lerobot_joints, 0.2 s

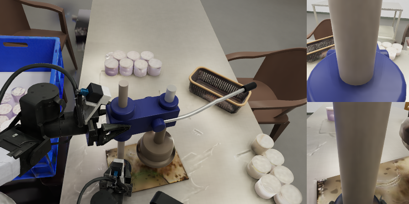R joints 63 136 59 61 62 13, 349 56 44, 99 1 -13, 1 -100 1, 41. L joints -18 80 58 9 47 9, 352 55 311, 41 -90 -14, -91 -41 1, 61. Camera 3 -5 786, 66 -2 -75, 9 -99 11
{"right_j1.pos": 62.7, "right_j2.pos": 135.7, "right_j3.pos": 59.2, "right_j4.pos": 60.7, "right_j5.pos": 62.0, "right_j6.pos": 13.3, "right_grip.pos": 44, "left_j1.pos": -18.2, "left_j2.pos": 80.1, "left_j3.pos": 58.2, "left_j4.pos": 9.5, "left_j5.pos": 47.3, "left_j6.pos": 8.6, "left_grip.pos": 66}

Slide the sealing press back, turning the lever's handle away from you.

{"right_j1.pos": 61.4, "right_j2.pos": 135.0, "right_j3.pos": 55.1, "right_j4.pos": 66.6, "right_j5.pos": 56.4, "right_j6.pos": 10.0, "right_grip.pos": 0, "left_j1.pos": -21.4, "left_j2.pos": 76.9, "left_j3.pos": 55.3, "left_j4.pos": 11.3, "left_j5.pos": 33.7, "left_j6.pos": 5.2, "left_grip.pos": 22}
